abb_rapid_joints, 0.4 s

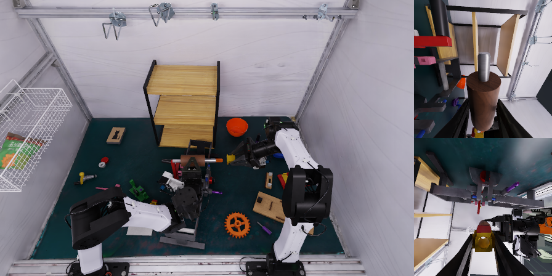R joints -1 104 90 -74 -57 85, 344 -170 198, 3 84 -54, -100 -2 -8, 34. L joints -65 109 50 64 -65 -86, 321 -18 200, 100 0 4, -4 0 100, 44. Camera -139 -67 873, 66 0 -75, -1 -100 0
T_ROB_R: MoveAbsJ [-1.2,104.5,89.5,-74.2,-57.3,85.5], vmax, fine, tool0;
T_ROB_R: g_MoveTo 34.5;
T_ROB_L: MoveAbsJ [-65.0,108.9,49.9,64.1,-64.7,-85.9], vmax, fine, tool0;
T_ROB_L: g_MoveTo 43.8;

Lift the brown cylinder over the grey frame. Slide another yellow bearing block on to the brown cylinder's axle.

T_ROB_R: MoveAbsJ [-1.2,103.3,88.1,-75.0,-59.5,85.6], vmax, fine, tool0;
T_ROB_R: g_MoveTo 0.0;
T_ROB_L: g_MoveTo 0.0;
